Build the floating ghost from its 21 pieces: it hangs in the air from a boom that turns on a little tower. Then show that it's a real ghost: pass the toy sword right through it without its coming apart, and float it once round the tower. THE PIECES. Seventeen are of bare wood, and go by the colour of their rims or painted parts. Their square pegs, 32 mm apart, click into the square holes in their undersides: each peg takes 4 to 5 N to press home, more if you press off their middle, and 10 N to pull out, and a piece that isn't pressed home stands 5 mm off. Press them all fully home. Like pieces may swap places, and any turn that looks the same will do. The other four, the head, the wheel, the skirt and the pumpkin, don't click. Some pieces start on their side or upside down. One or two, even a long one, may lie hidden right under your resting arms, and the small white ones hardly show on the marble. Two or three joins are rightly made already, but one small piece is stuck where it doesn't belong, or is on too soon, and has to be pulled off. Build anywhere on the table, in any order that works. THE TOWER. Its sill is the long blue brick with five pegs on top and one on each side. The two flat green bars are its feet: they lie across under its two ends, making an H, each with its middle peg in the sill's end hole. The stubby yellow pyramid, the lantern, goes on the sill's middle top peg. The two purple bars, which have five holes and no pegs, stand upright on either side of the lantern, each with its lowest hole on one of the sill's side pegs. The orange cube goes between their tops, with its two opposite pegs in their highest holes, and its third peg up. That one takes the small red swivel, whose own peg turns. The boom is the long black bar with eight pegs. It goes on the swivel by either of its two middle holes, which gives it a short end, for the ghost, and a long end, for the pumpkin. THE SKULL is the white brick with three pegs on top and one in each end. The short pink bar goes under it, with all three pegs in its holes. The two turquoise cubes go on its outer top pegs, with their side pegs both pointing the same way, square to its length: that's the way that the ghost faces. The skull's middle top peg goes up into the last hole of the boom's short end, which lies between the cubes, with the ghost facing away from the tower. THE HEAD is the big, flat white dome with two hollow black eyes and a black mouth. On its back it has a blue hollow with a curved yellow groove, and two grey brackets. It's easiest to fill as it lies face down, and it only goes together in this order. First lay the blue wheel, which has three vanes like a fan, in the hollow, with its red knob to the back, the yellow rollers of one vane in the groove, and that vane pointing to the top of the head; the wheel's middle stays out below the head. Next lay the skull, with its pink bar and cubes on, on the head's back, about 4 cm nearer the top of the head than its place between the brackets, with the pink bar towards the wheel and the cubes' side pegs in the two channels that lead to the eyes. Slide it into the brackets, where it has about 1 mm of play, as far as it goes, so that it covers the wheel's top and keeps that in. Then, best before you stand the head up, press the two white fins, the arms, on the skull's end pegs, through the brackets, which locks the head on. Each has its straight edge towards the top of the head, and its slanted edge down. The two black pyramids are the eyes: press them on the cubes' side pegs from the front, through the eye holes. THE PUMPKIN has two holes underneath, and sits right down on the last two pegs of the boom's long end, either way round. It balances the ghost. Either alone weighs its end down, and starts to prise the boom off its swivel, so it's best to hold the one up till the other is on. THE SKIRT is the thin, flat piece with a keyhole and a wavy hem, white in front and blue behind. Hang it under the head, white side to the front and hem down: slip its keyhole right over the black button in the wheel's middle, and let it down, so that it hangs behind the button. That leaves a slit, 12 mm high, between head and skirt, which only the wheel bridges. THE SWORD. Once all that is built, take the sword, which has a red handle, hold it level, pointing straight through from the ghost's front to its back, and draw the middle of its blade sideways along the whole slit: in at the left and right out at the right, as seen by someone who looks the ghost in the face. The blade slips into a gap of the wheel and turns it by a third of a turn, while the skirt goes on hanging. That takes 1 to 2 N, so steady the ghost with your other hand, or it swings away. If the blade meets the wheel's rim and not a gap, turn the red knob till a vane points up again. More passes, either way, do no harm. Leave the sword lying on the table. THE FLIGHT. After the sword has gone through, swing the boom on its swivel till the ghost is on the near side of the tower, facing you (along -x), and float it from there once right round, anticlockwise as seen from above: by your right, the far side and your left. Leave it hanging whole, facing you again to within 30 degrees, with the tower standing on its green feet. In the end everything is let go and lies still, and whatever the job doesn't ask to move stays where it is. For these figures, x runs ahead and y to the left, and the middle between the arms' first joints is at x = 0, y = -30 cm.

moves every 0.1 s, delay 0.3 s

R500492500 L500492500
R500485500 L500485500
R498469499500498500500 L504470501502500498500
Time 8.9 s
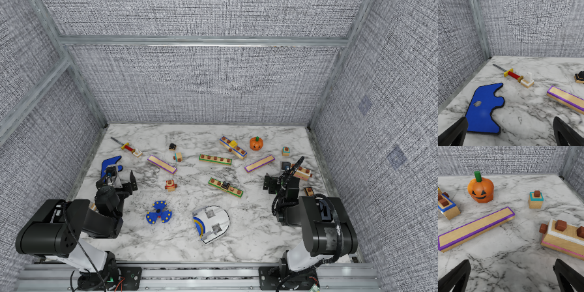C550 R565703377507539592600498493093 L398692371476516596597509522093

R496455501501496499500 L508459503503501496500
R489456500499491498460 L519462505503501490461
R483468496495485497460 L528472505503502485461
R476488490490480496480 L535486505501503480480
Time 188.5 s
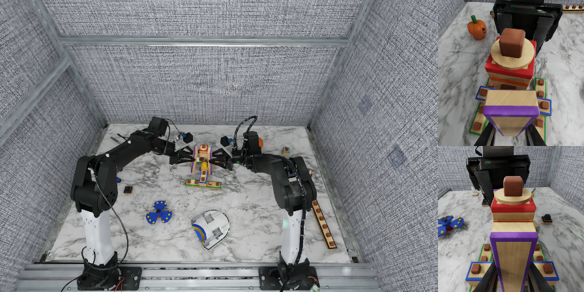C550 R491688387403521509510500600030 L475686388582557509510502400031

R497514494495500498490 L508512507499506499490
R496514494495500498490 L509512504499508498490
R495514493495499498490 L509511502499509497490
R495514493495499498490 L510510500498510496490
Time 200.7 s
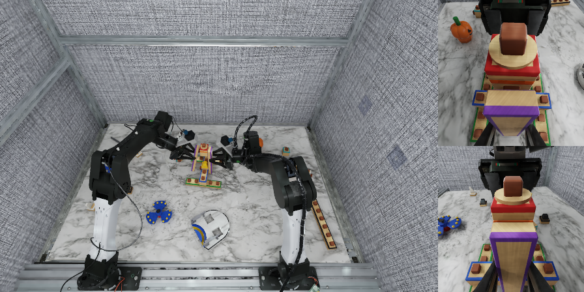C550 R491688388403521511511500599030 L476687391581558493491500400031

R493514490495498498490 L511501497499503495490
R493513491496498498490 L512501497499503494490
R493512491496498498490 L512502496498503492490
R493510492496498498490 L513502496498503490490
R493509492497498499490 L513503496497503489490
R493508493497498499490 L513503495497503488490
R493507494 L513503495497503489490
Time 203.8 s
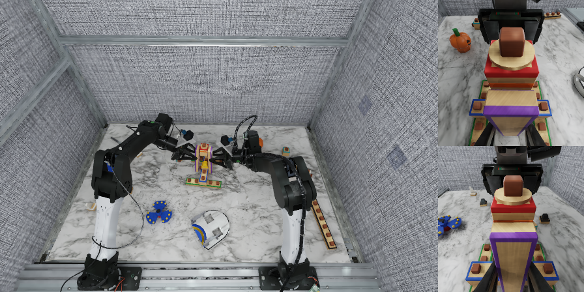C550 R491688389403521511511500599030 L477687390586549489488499401031

R496507497 L502506496500500505490
R497507497 L502507496500500505490
R497507497 L502507497500500505490
R496507497 L503507496500500505490
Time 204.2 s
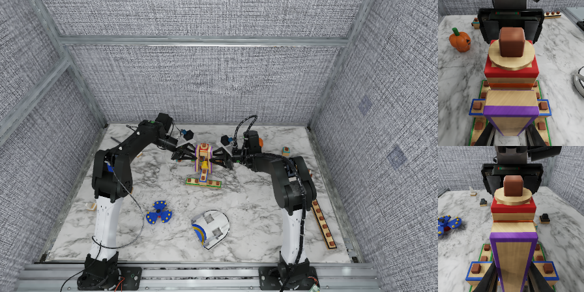C550 R491688389403521511511500599030 L477687390586550489488499401031

R496507497 L502506496500500505490
R497507497 L502507497500500505490
R497507497 L502507497500500505490
R496507497 L502507496500500505490
R496507497 L502507496500500505490
R497507497 L503507496499500505490
R497507497 L503507496500500505490
R496507497 L502507497500500505490
R497507497 L502507496500500505490
R497507497 L502506496500500505490
R497507497 L502507496499500505490
R496507497 L502507496499500505490
R496507497 L503506496500500505490
R496507497 L502506496500500505490
R497507497 L503507496499500505490
R496507496 L504506496499501503490
R496507496 L505506496499501501490
R495506496 L507506495499501499490
R495506496 L508506495498501497490
R494506495498499499490 L509505494498501495490
R494505495 L510504494498502495490
R493505493498498500490 L509503496499501496490
R492505490497496500490 L507503498501501497490
R490506485495494501490 L505502502503500497490
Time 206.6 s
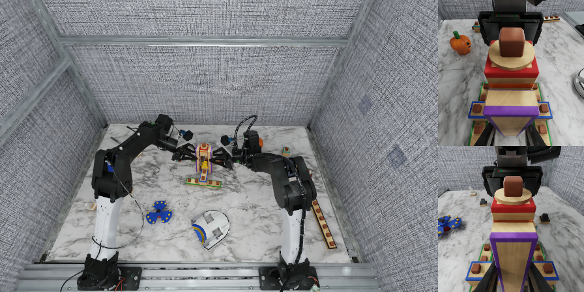C550 R491688389403521511511500599030 L478688390588546489488499401031

R489506481494493501490 L503501506505500498490
R492505488496496500490 L505502501503500499490
R494505493498498500490 L506502497500501500490
R495505494 L506503496
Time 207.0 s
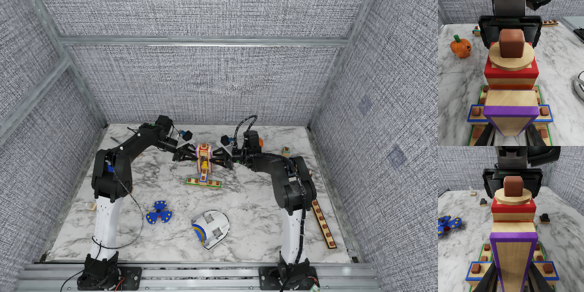C550 R491688389403521511511500599030 L479688390590543488487499401031

R496505498499500499490 L507503493498501500490
R497504501500501499490 L508503491497501500490
R499504504501502499490 L508504489496502500490
R500504506502503498490 L508504487495502501490
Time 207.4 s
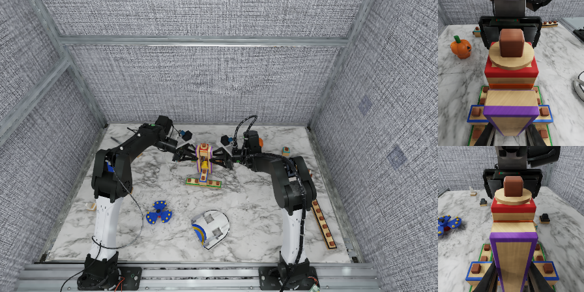C550 R491688389403521511511500599030 L479688390590542488487499401031

R501503508502504498490 L509504485494502501490
R502503511503505498490 L509505483492502501490
R502503512504506497490 L510505482492502501490
R502503512504506497490 L510505482492502501490
R502503512504506498490 L510505483492503501490
R502503512504506498490 L509505483492503501490
R502503512504506497490 L510504483492503501490
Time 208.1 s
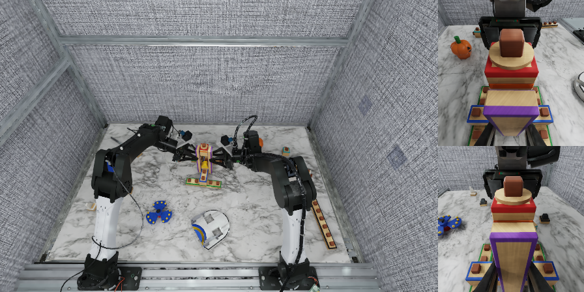C550 R491688389403521511511500599030 L479688390590542488487499401031

R502503512504506498490 L510504483492503501490
R502503512504506498490 L510504483492503501490
R502503512504506498490 L510504483492503501490
R502503512504506497490 L510504483492503501490
R502502507502503499490 L508503490496501501490
R501501501500501500490 L506501497499500501490
R497499498501499500490 L510499493499501499490
R493498496502498501490 L515496490500503498490
R489496493502496501490 L520493487500505496490
R485494490503495502490 L525490483500506495490
R482493489504494502490 L529488481500508493490
R480492487504493502490 L530486479500509492490
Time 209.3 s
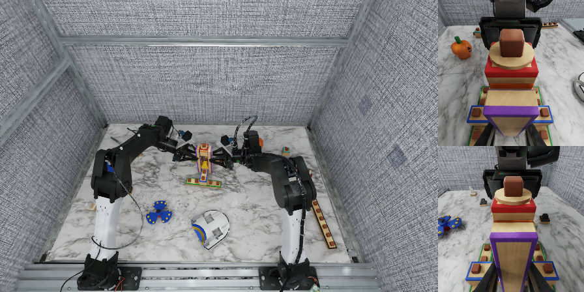C550 R491688389403521511511500599030 L479688390590541489488499401031

R478491486505493502490 L532485477500509491490
R478491486505493502490 L532485477500509491490
R476491485505492503490 L534484476500510491490
R474490484505491503490 L536482474500511490490
R473489483506491503490 L538481473500512489490
